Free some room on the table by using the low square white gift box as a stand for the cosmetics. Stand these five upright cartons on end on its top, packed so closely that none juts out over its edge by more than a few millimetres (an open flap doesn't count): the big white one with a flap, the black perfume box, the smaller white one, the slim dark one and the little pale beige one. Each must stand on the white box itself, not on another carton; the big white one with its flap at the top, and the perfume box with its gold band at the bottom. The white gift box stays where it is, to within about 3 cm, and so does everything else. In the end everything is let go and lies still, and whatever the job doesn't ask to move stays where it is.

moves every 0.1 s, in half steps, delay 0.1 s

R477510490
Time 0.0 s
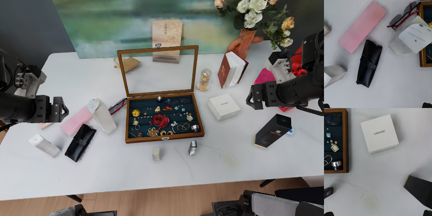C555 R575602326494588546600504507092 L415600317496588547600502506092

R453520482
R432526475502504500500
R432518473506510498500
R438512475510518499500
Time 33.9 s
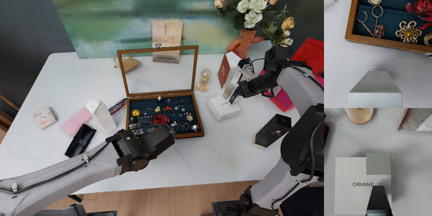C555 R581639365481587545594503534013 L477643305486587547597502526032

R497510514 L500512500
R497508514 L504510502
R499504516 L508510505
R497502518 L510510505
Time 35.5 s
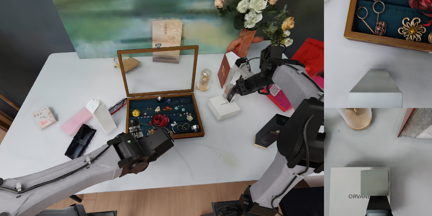C555 R581642370480587545594503534013 L477646305486587547597502526032

R504504498
R504504498
R502504498
R502504498
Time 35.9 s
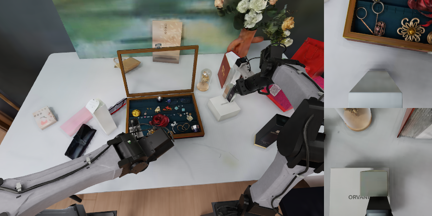C555 R581642371481587545594504534013 L477646305486587547597502526032

R502502498
R502502498
hold
hold
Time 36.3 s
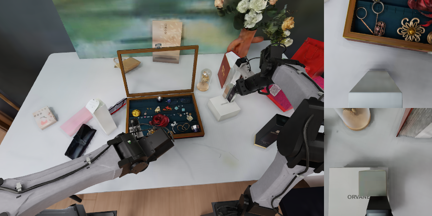C555 R581642371481587545594503533013 L477646305486587547597502526032

hold
hold
hold
R500502498500498500532 L500500500498500502532
R500502498500498500532 L500500500498500502532
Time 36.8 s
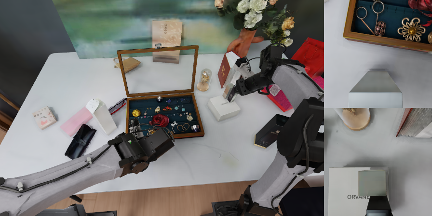C555 R581642371481587545594503533018 L477647305485587547597502526036

R500502498500498500523 L500500500498500500523
hold
hold
hold
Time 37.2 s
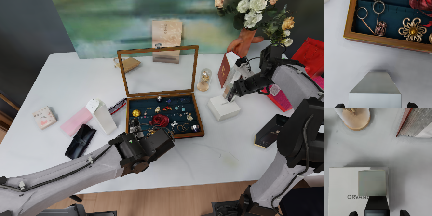C555 R581642371481587545594503533044 L477647305485587547597503526063

hold
R503472490 L504482496
R505442482 L505466492
R491412463 L505444486
R480390448 L502434476
R459404431 L486426475498508504500
R446416424502502500500 L470422478496516504500
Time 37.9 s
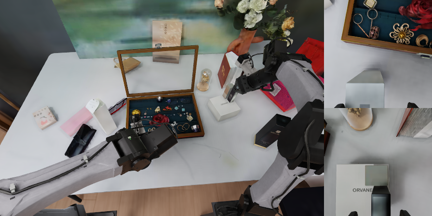C555 R580635368481588544594503534044 L480639305487587548597500525063

R429440425 L449424490496524506500
R424468422496506502500 L438426499496530504500
R429486425494508502506 L435442505496532504500
R435490431494510502506 L444458504494534506500
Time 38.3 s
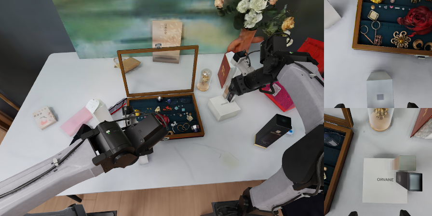C555 R569626359480587546593502537046 L474628306490586550598500519063

R439488433498512500506 L456468503494538504500
R438484437500512500500 L462474505492538501500
R440482437502512500506 L463474507494538500500
R442480444504512500500 L467474506496540500500
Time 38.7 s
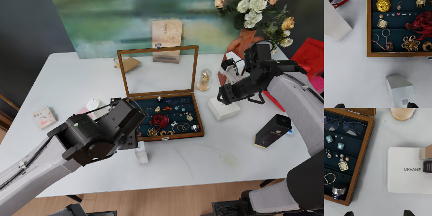C555 R555627348479588542593504537054 L463624310493587549600504507063

R444482446504514498506 L471472508498542496500
R444482448506514498500 L475470510498542494500
R444484448506516500506 L477468514501542492500
R446484448506516500500 L483464517503544492500
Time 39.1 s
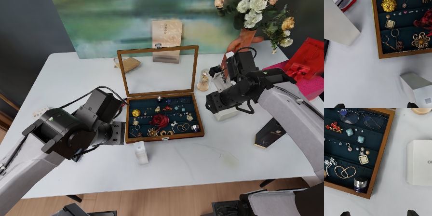C555 R545628340480589541593503537060 L456622312497589546600505496063

R447482452508516501506 L485460517505544490500
R449482452508516501500 L485458517507546490500
R451484452506518500506 L485462517507546490500
R451484452506518500500 L485464515505546492500
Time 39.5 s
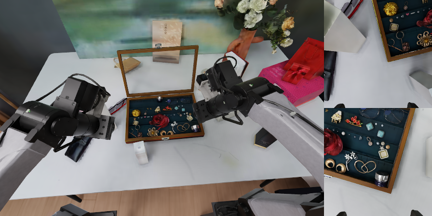C555 R533628331481589542593503537067 L449619316503589546598505483063

R452486450506518500505 L487468515503546492500
R456486447506518500500 L487472515501546492500
R458488445504520498500 L487478515499544492500
R460490447504520498500 L487478513499544492500
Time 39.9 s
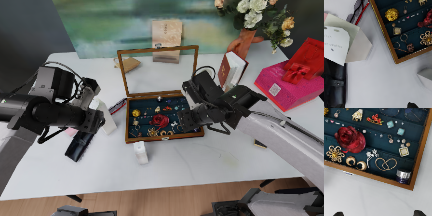C555 R521627324480588543593503537072 L442615320510588546595505470063

R462490447504520498500 L487474513501544490500
R459490453504520498500 L487474513503542490500
R457490457502520496500 L487474511503542490500
R455486459504520496500 L489474511501540490500
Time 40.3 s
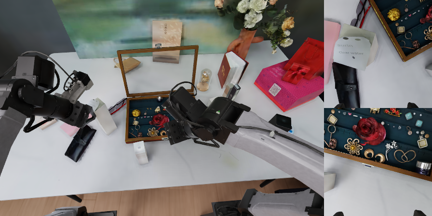C555 R509629313481588543594503535072 L434611324516589543590504457063

R455482459506518498500 L489474511501540490500
R457482459506518498500 L487476511501538488500
R457482459506518498500 L487478509501536488500
R455484461506518498500 L487476509501534488500
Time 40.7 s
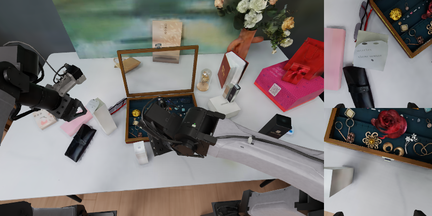C555 R497629305482588543594503533072 L427608329521589540584504447063

R457486461506518496500 L489476509501530488500
R461488463506516496500 L491476507501526486500
R480486478506516496500 L502484500501520486500
R487488485506514496500 L515490493499516486500
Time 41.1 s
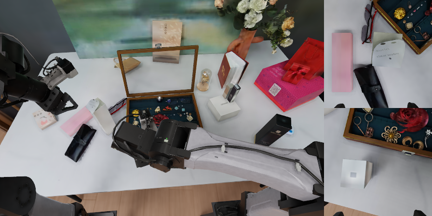C555 R486629297482588543595504532072 L421605332523589539580505440063

R491490489506514496500 L523494490499514486500
R485490487508510497500 L523492494501512486500
R487492487508510495500 L522492496501510486500
R494494496508508495500 L520492497501508486500
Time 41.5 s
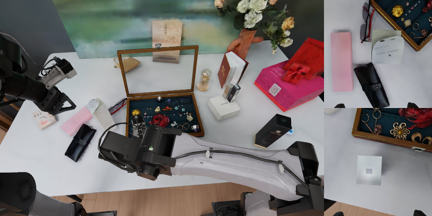C555 R482630294483588544595504529072 L421605331524590537578505438063

R502496504508508495500 L520492497503508486500
R507496509508508495500 L518494499503506486500
R503498508508508497500 L514496499503504490500
R501500508508508497500 L510498499501502492500
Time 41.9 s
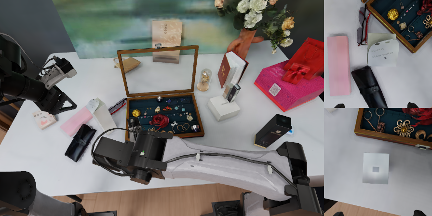C555 R480632294485589544596503528072 L423605331529588537577502436063

R499500508508506497500 L506500498
R499496508508506499500
R501492508508506499500
R501488508508504501500
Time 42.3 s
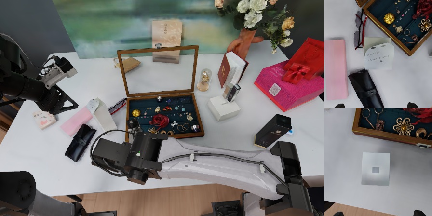C555 R480634294486589544596501528072 L424604331532587537576500435063

R503488508508504501500
R503486508508504501500
R503488508508504499500
R504488506508504499500
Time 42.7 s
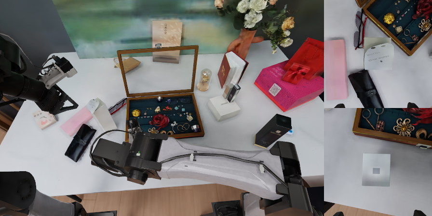C555 R480634294486589544596501527072 L424604331532587537576500435063

R504490504506504500500
R504492502
R504496500
R504496500
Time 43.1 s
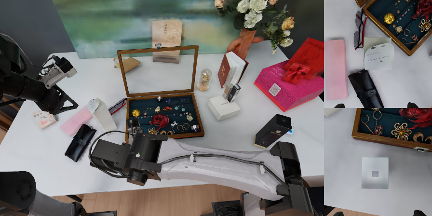C555 R480633295487587547597501526072 L424604331532587537576500435063

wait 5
R495520508
R489542517498502498500
R486560527
R484574531
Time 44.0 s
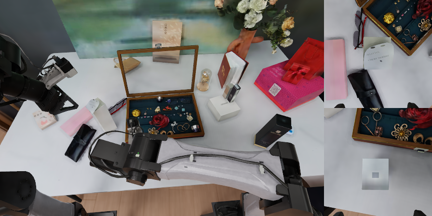C555 R479634295487587548597501525072 L424604331532587537576500435063

R488570531
R488556531
R486548527
R488544525
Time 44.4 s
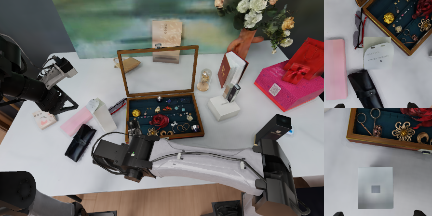C555 R478642298489587548597500523072 L424605331532587537576500435063

R490544523
R493538518
R495536516
R497538514
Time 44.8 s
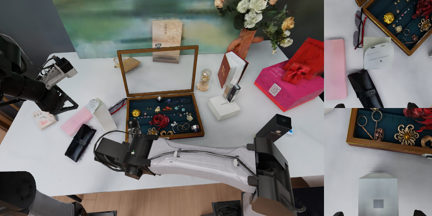C555 R477645301488587548597500523072 L424605331532587537576500435063

R497540516
R497542516
R497538514
R499534510
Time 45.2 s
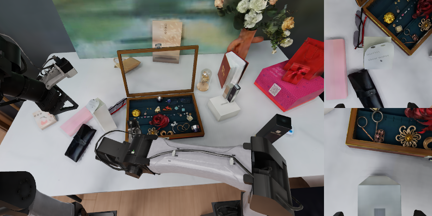C555 R476647302488587549597500523072 L424605331532587537576500435063

R499528508
R499528508
R501526508
R502528506
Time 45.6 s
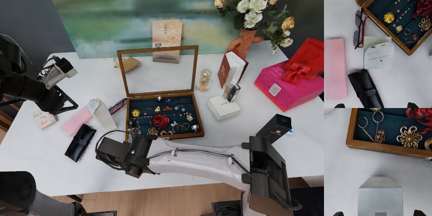C555 R476647302488586549597500524072 L424605331531587537576500435063

R502524504
R496514500
R494506498
R496500498
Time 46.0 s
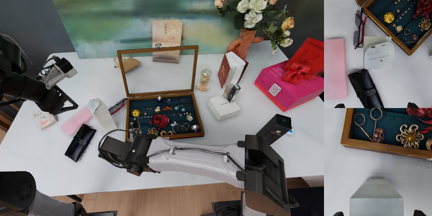C555 R476650303488587547597500525072 L424605331531587537576500435063

hold
hold
hold
hold
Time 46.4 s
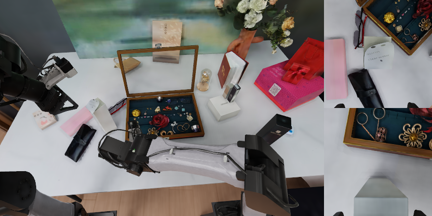C555 R476650303488588547597500525072 L424605331531587537576500435063

R502500500500502500460
R502500500502502500460
R502500500500502500474
R502500500500502500491
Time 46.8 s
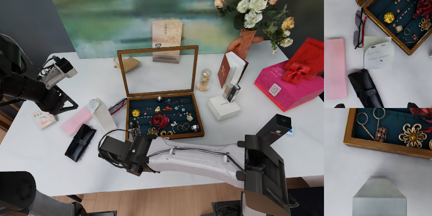C555 R476651303488588547597500525035 L424605331531587537576500435063

R502500500500502500494
R502500500502502500495
R502500500502502500495
R502500500500502500495
R502474500500502500481
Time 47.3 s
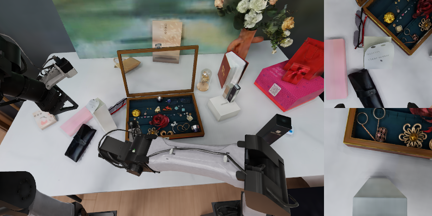C555 R476651303488588547597500525033 L424605331531587537576500435063

R502448500
R512408505
R519376511502500502490
R549382522
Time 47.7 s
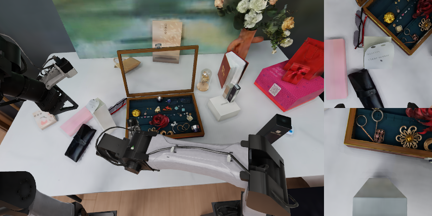C555 R476645303489588546597500525032 L424605331531587537576500435063

R576396526502496502490
R594418525502494500490
R595432523502492500490
R589456521500490500490
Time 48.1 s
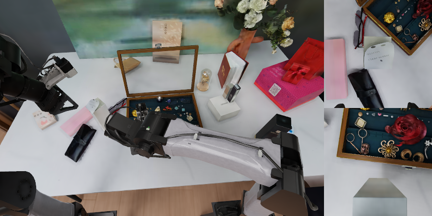C555 R486633309489587547598501522032 L424605331531587537576500435063

R583470520500488500490
R581474522500486502490
R572468523504486504490
R566462527505486508490
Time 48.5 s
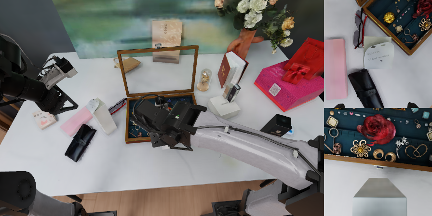C555 R502632314493589545598497521032 L424605331531587537576500435063

R560460529507486511490
R558462530507484511490
R558464532509484511490
R558466532509484511490
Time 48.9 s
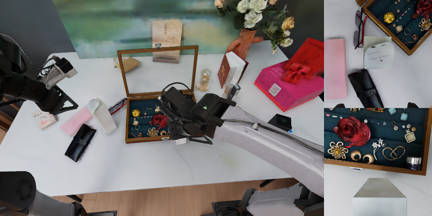C555 R515631318493590544598497522032 L424605331531587537576500435063

R556466532509482511490
R554464532509482513490
R554464532511482513490
R554464532511480511490
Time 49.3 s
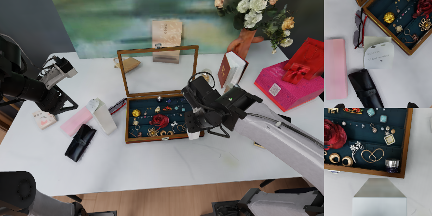C555 R529631324492590542598498522032 L424605331531587537576500435063

R552464534513480511490
R549462536513480511490
R549464536515478509490
R549462536515478509490
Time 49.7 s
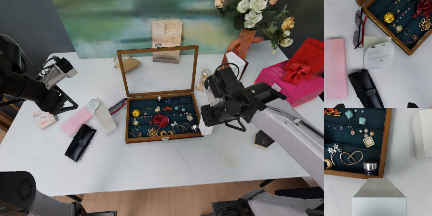C555 R542630329492591541598499522032 L424605331531587537576500435063

R549460538517478509490
R549460540517478509490
R549458542517478509490
R547456546517478509490
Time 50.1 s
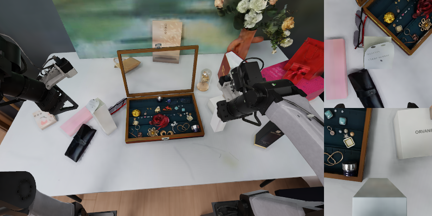C555 R555630332490591540597501523032 L424605331531587537576500435063

R546454552520478507490
R548454554520478507490
R550456552518478505490
R550460554518478505490
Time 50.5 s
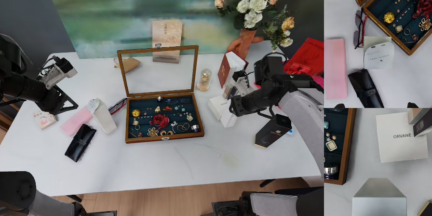C555 R568630338488591540597502524032 L424605331531587537576500435063

R548464552516478505490
R544472551516480505490
R536476551516480505490
R521476544516482505490
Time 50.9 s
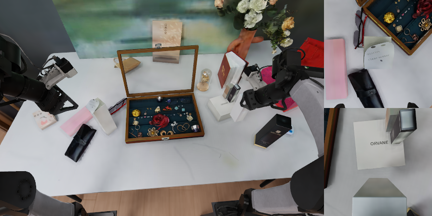C555 R579631344487591540597503526032 L424605331531587537576500435063

R507478545518482505490
R499478546518484505490
R496478550520486503490
R498474552522488504490
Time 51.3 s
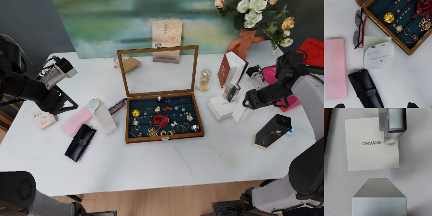C555 R583634347484592537596505529032 L424605331531587537576500435063

R497466546524490504490
R495464544524490504490
R495466544522490504490
R495470544522490504490
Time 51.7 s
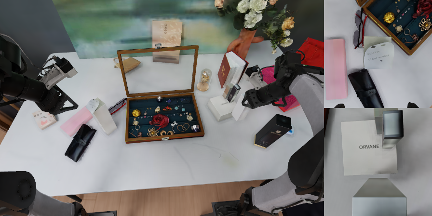C555 R584636349484591538595505530032 L424605331531587537576500435063

R495474544520490503490
R495472544522492504490
R493468540522492504490
R493464538522492504490
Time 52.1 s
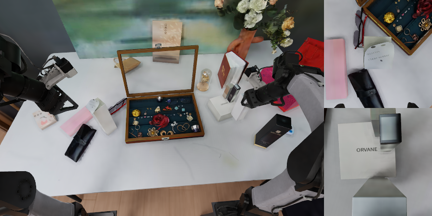C555 R584638351484591537595505530032 L424605331531587537576500435063

R491464535522492504490
R493464536520492503490
R493464536520492503490
R491464535520492503490
R491464533520492501490
R494468528518494501490
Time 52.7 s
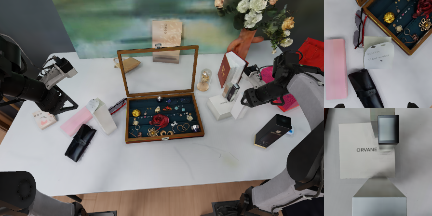C555 R584637352483590540595505531032 L424605331531587537576500435063

R495478518512494501490
R496488506506496500490
R498496494
R499502490
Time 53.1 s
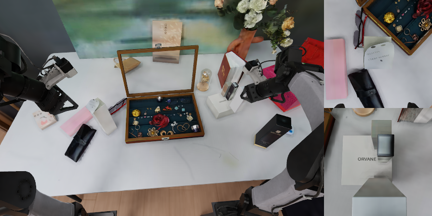C555 R583634356481587546594503534032 L424605331531587537576500435063

R501502490
R501502490
R501502490
R501502490
R501502490
R501502492
R501502492
R501502492
R501502492
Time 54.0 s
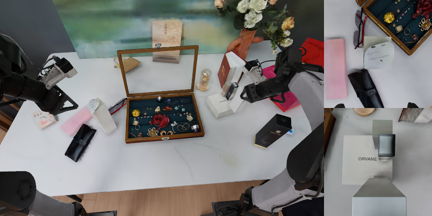C555 R583634356480587546594503535032 L424605331531587537576500435063

R500502494
R500502496
R502504496
R502506498
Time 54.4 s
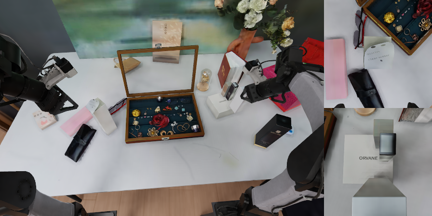C555 R583633356480587546594503535032 L424605331531587537576500435063

R502506498
R501508508
R501510518
R500512528
R501516534500504500490
R501516540
R503512544
R502506548
R500502548506504498490
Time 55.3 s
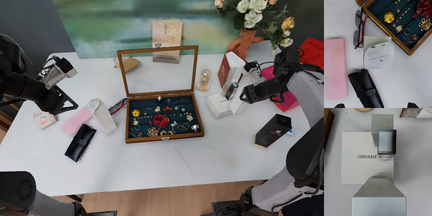C555 R583636357480588543594504534032 L424605331531587537576500435063

R498504550506502498490
R496504550506502498490
R496504548506502498490
R497504542506502498490
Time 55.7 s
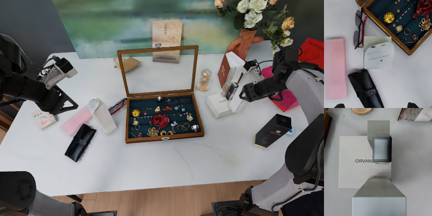C555 R584636359480588544594504534032 L424605331531587537576500435063

R497504536
R497504536
R497504534
R497504534
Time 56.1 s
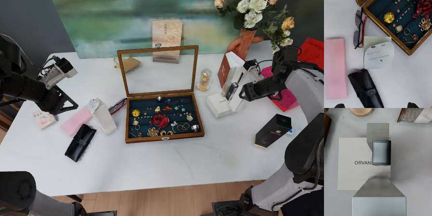C555 R584636360481588544594504534032 L424605331531587537576500435063

R498504530
R501504518
R503504510
R502504504
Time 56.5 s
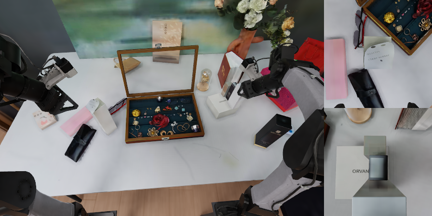C555 R583636363481587546594503533032 L424605331531587537576500435063

hold
hold
hold
hold
R500502498498500500532
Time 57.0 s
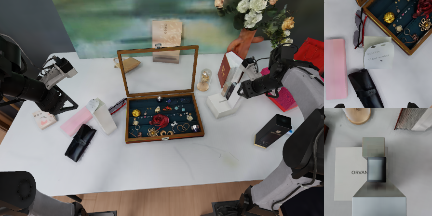C555 R583637364481587546594503533032 L424605331531587537576500435063

R500500498498500500532
R500500498498500500523
R498500494
R498500494
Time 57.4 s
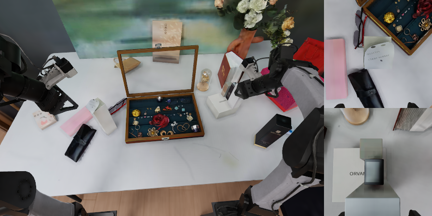C555 R584637365482587547594502533063 L424605331531587537576500435063

R498500494
R499472486 L502506502
R502444478 L504512504
R509424463498506502500 L506516506500500500512
R512422443496512502500 L507512511502500502512
R511430429494516504500 L505506512506500502506
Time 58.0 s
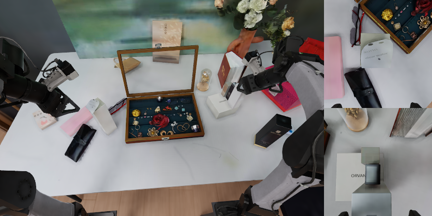C555 R584629365482586548595501533063 L424607330532588534576497435071

R520436415496524504506 L505504514506500502511
R529444408500532502506 L509506515506500502511
R534462398500536502508 L511504515508500503507
R532482392496538504506 L511508515506500502500
